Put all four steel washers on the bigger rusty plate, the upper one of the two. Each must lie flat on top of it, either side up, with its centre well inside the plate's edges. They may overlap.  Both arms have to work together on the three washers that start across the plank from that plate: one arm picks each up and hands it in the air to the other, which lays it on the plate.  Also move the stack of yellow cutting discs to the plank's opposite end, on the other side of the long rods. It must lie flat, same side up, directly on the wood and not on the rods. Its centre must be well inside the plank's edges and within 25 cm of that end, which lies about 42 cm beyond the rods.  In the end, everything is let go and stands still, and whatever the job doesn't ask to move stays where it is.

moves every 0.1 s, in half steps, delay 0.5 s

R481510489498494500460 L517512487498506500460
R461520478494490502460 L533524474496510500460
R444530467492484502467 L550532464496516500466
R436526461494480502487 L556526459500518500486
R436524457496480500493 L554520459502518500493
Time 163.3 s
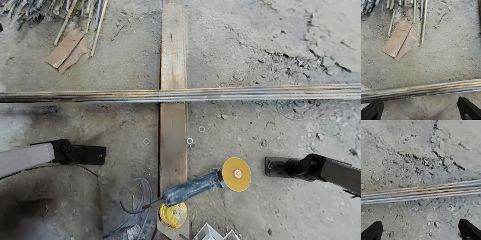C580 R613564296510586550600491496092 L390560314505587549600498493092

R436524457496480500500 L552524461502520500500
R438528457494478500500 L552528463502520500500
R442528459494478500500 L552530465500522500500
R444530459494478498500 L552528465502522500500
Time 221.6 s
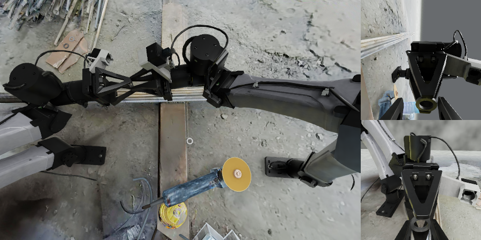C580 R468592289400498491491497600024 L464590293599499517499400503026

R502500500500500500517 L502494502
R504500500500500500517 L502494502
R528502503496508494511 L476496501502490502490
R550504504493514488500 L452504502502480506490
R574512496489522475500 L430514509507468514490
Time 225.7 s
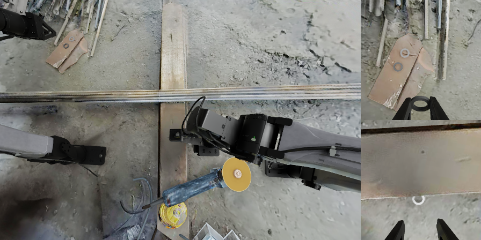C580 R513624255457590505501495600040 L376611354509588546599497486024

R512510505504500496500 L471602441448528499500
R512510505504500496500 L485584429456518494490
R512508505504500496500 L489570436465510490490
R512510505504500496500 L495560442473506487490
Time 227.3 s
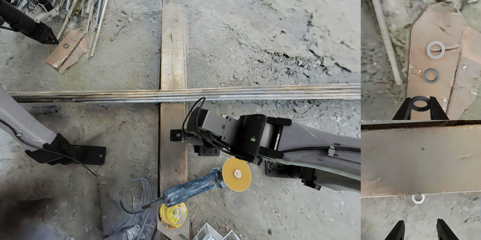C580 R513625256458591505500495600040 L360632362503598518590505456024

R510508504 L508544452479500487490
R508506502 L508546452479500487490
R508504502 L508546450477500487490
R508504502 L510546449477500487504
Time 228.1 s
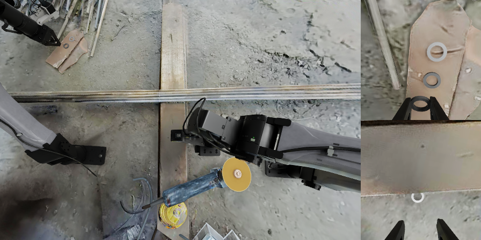C580 R514625256459591505500494600040 L360634362503598519590505456024

R506502502 L510546449477500487504
R506502502 L510546449477500487500
R506502504 L509546447477500487490
R506502502 L510544449477500487490
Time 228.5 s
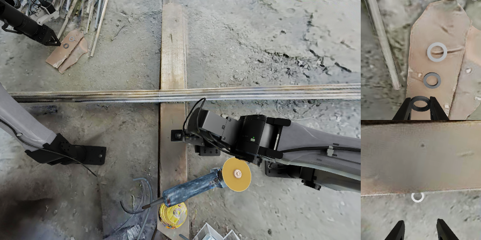C580 R514625256459591505500494600040 L360634362503598519590505456024

R504500502 L510540451479500487490
L508532456481500489504
L508528458483502489500
L508528458483502489490
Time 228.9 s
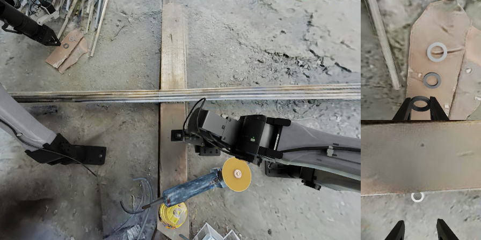C580 R514626256459591506500494600040 L360635362503598518590505456024

L508528458481500489490
L510528459481500489490
L510526459484500491504
L508526462484500491500
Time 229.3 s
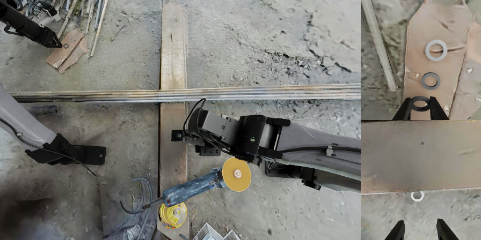C580 R515626256459591506500494600040 L360637361504598517590503456024

L508526462484500491490
L508524462484500491490
L508524462484500491490
R488508499500500498500 L508534462484500491504
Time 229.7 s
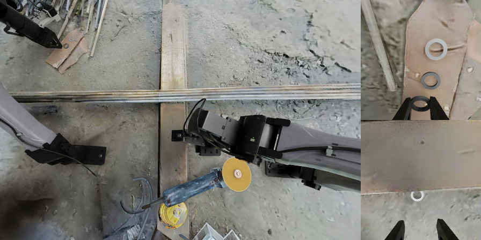C580 R515626256460591506500494600040 L360637361505598517590503456024

R478520499498498494500 L508542462484500491500
R468532500498498492500 L510542459484500491514
R458538498498496490500 L508540462484500491512
R456536496498496492500 L506532466486500491508
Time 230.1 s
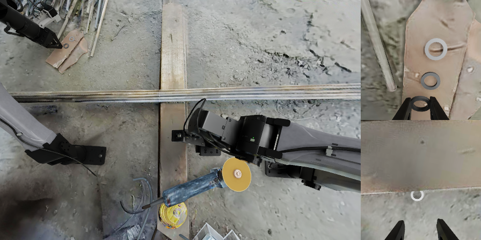C580 R515626256460591506500494600040 L360637361505599516590503456024

R454532498498496494500 L506524468486500491500
R462534498498496494500 L506500468488498491500
R466536498498498492500 L508478468488498491500
R476534497498498492500 L514456465497486488500
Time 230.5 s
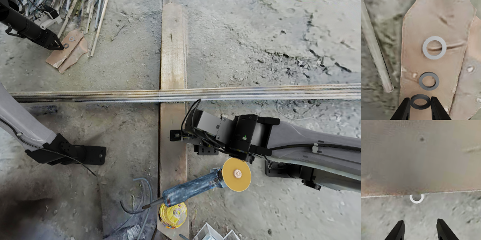C580 R514630256463593505499495600040 L360638360505599515590502456031

R484532497498498492500 L520436461505474484500
R492532496498500492500 L534424450511464479500
R492534496496500492500 L540412452519460479500
R494534496496500492500 L546420456525460479540
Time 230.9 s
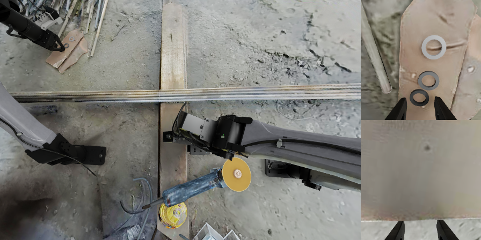C580 R510635255468595503497496600040 L360639360505599515590502456035

R494534496496500492500 L552436457525462479540
R494530496498500492500 L558452457525464477538
R498536494496500490500 L560458461525466475518
R498536494496500490477 L566456465527470473509
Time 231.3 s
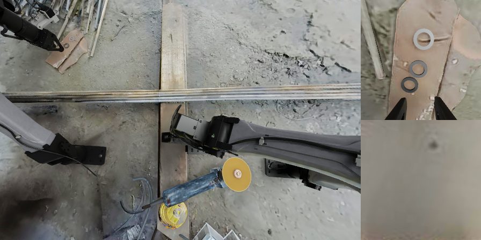C580 R510640255472596501497498600040 L363633356508598518593498464035

R498536494496500490477 L571452469527472473500
R496532494496498492487 L571452469527474471500
R494528492496498494494 L570454467527474469500
R492516492496498498494 L570456465524476467500
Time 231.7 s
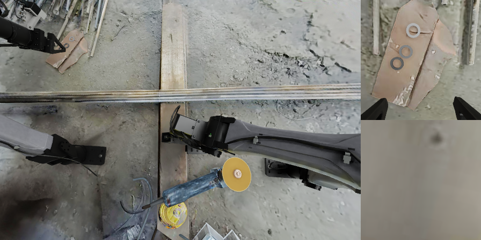C580 R510642255474597501497498600040 L369625348511594531598495482086

R488506495498498500494 L570458465524478467500
R496484496498498500504 L570456465522480465500
R504462496 L570458465522482465500
R512438495496502508500 L570458463520484463500
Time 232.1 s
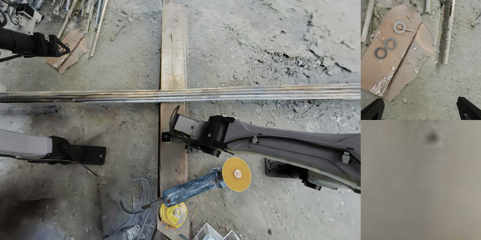C580 R510642255475597501497498600024 L377619341515588544599486494091

R516414497495506518500 L570460461520486461500
R516400501493510530500 L570462461518488459500
R520408503488514537500 L570462461516490459500
R506422510484516539500 L570462461516494459500
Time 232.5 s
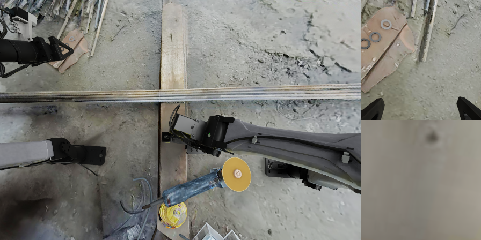C580 R510642255475597501497498600024 L386614335521580556596473502091

R485424517482516545500 L570464459514496459500
R459424526484514551500 L568464457512498457500
R450424532485512553500 L570464457510500457500
R442424535487510555500 L570466457510502455500
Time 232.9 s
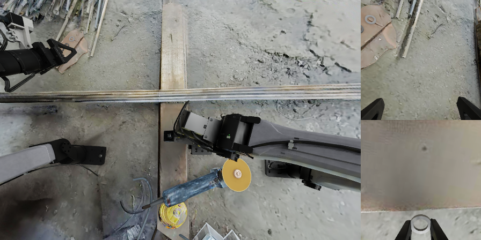C580 R512630256464593504499495600024 L395609328528570566591458506091

R436424537489508557500 L570468455508504456500
R436420537491504559500 L568468455506506456500
R434416539495502558500 L566466457504508458500
R434410541497500560500 L566466455502512458500
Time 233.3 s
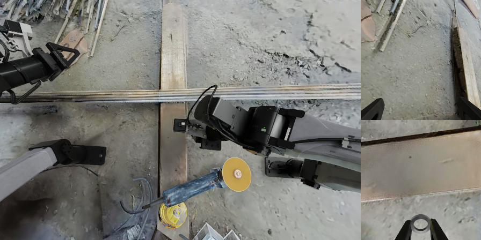C580 R512621260448585504508500600024 L404605322538559571582442505091

R434410541499498560500 L566468453502514458500
R436412541499494558500 L566470453500516458500
R436418543501492556500 L568470451498518458500
R436424543501490554500 L566466453496522458500
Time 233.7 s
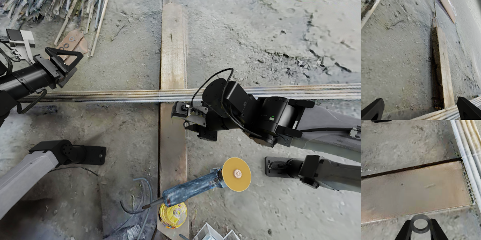C580 R505615267431572506514505599024 L414600316549547573569428500091

R436422545502488552500 L564466453494524458500
R434414545507486554500 L564466451494526460500
R432400547511484556500 L566468449492528460500
R424400544513480557500 L564466449492530462500
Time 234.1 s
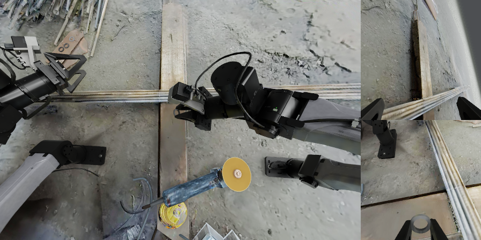C580 R497606274416553509515507599024 L423596310561536571554416495091

R422406540515478555500 L562466449490530464500
R417426526517474553500 L564466451490534464500
R419442514516470551500 L566470451488536467500
R428456501516472543500 L568476459488538467500
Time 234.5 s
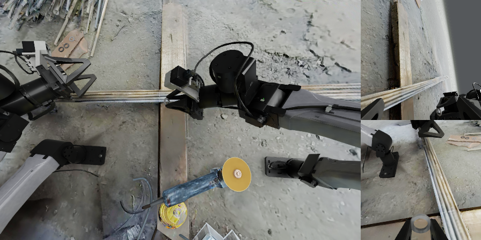C580 R489601282406534508511508599024 L435591303576523561535407492091

R440462493514474535500 L568484467489538471500
R459460488509480528500 L549492478491528478500
R471460485507484520500 L541490482495524480500
R481468483505486516500 L535488486497520480500
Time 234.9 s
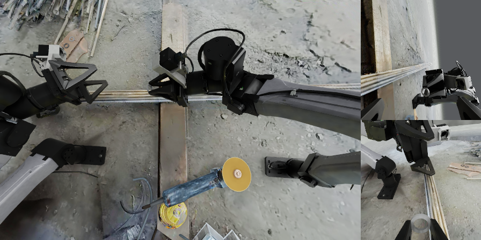C580 R476595289401514502502504600024 L445587296588512547517402493091

R485476487505488512500 L535490484499522482500
R485482489502490510500 L531496486497518484500
R486486491502490508500 L519494485499514488500
R486486491500492506500 L513490483504510490500
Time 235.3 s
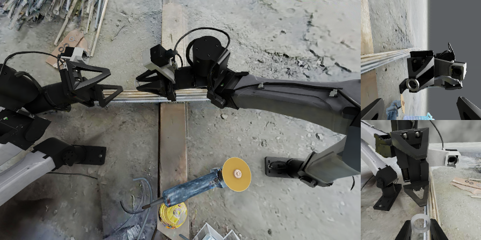C580 R470595291400504496496500600024 L454588294594507533508400500091

R486488491500492506500 L513492485506510494500
R486488491500492506500 L516504489504510496500
R486488491500492506500 L518508491502510498500
R486488491500492506500 L518506491502508498500
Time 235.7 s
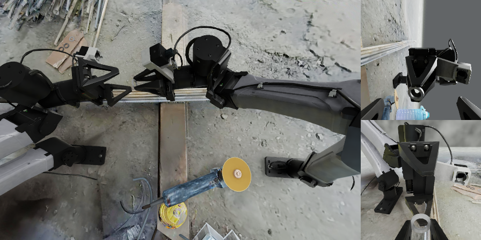C580 R470593290400501495495498600024 L460589294597502525501400504091

R486488491500492506500 L512498489504506498500
R490490492500492506500 L506494492504504498500
R494496494500494504500 L502492494
R498498496 L502494494
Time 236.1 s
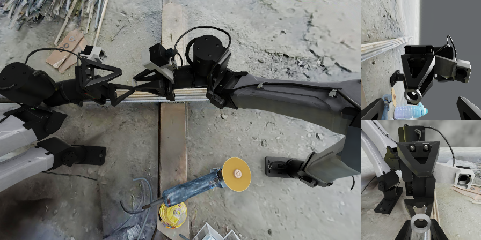C580 R470593290400501495495498600024 L462589294598500521499400503091

L502494494
L502494494
L502494494
L502494494
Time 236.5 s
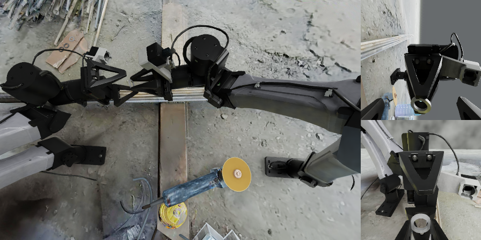C580 R468592290400499492492498600024 L464590294598500519499400504091

L502494496
L500496496
L500496498
hold
hold
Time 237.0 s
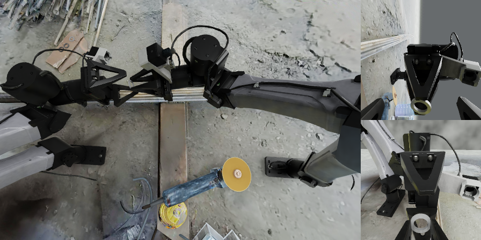C580 R468591289400499491491498600024 L464590293598499518499400503091

hold
hold
L504498494502504498469
L508498492502506498469
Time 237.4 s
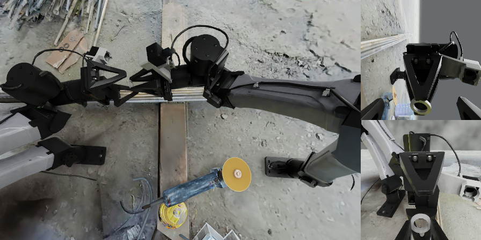C580 R468591289400498491491498600024 L464589293598499518498400503091

L506500492500506500460
L504504496498504500460
L502506498498502502467
L502504500498502502486
R500508500 L502504500498502500493
R500508500 L502504500498502500493
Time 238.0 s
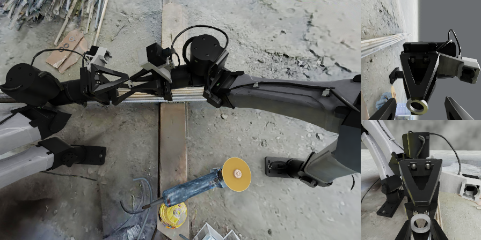C580 R468591289400498491491498600024 L465588292599498517497400501056

R500508500 L502504500498502502493
R502508500498500498517
R504508502498500498517
R526508505496506494511 L476506499500492504490
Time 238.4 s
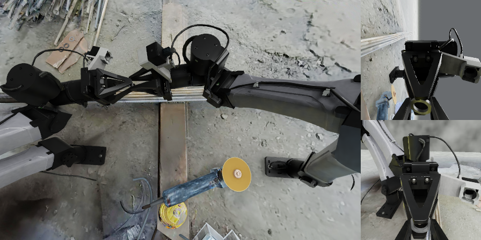C580 R467590289400497491491497600024 L465588292599498516497400501024

R548508508494514490500 L452506498502482506490
R572510507487522483500 L428514505509470514490
R588490508485530479500 L417534516509460524504
R595472513487536477500 L420560534504456534500
R595474513487538475500 L422580546498452540490
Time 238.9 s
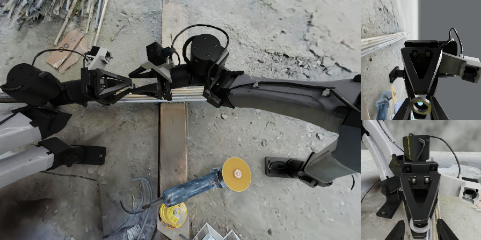C580 R467590289400497491491497600040 L465588292599498516497400501024

R595498509484538469500 L422588554496452544490
R596520505482538465500 L420582554498452546490
R598530503482538461500 L418566554502456548504
R600530503482538461500 L418552552504458548500
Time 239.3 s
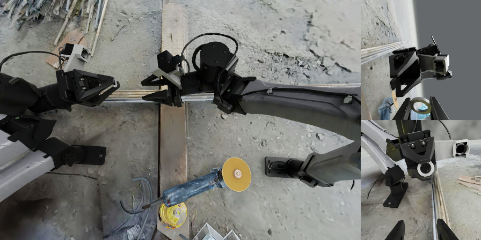C580 R478592286400507497497505600040 L454582292595496530500401487024

R602528501484538459500 L416548550504462550490
R604530499484536459500 L416550546502466550490
R608536497484536457500 L414550544500468552490
R610540495484534455500 L416546542499472552504
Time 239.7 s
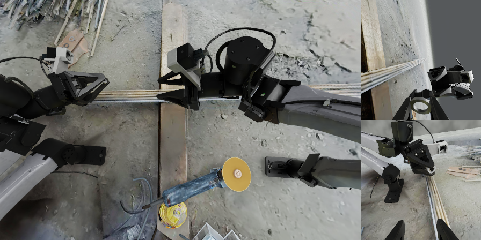C580 R488588284402516508510509599040 L444590297587510548518402488024

R612542493486534453500 L416550542495476554500
R614542491486534453500 L414550540493478554490
R614534491490532452500 L414548538491482555490
R614524491492530454500 L414546534491486555490
